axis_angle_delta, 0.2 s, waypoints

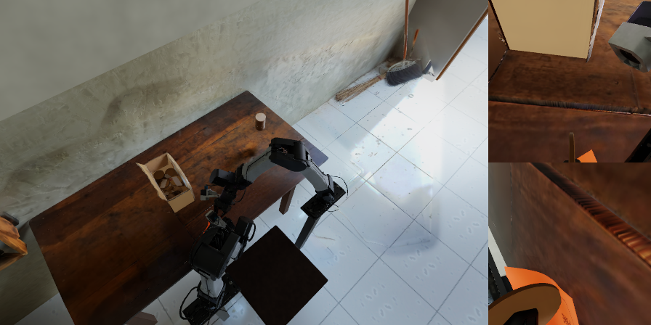R 237 106 12, -25 77 -59, 21 -55 -81, 0. L 237 135 29, 92 9 -39, 10 -99 1, 2. Camera -175 300 1147, 41 -35 -84, -65 -76 0

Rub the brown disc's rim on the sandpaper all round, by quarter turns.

right position: -0.3 -0.6 -1.2; rotation: -0.93 0.25 -0.28 3.2
left position: 1.1 0.2 -0.2; rotation: -0.10 0.05 0.99 2.9; gripper: 0.0
